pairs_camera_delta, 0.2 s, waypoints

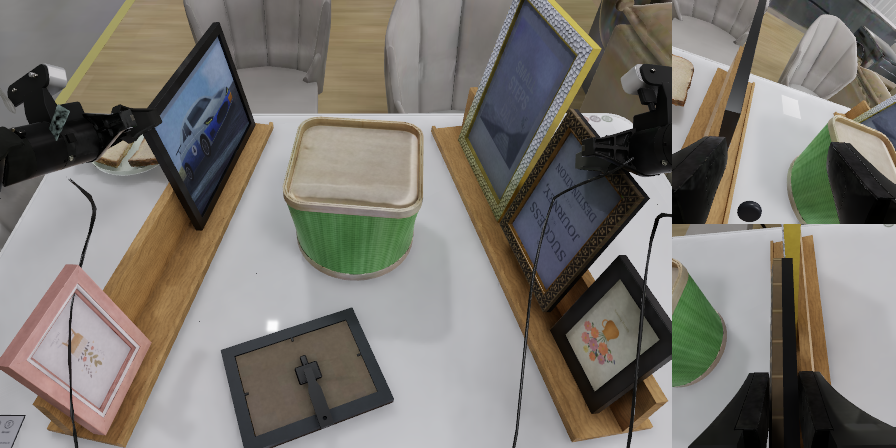R 347 -84 668, -24 1 97, 97 4 24, 15. L -280 -132 686, 40 -35 85, 85 -19 -48, 61. Camera 706, -1 -67 -75

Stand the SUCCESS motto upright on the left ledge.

R: position x=-21 y=-25 z=-54 rotation rx=+3.0 ry=-6.8 rz=+10.0 grip=-15 | L: position x=+19 y=+10 z=-22 rotation rx=-4.7 ry=+9.5 rz=-6.9 grip=+1
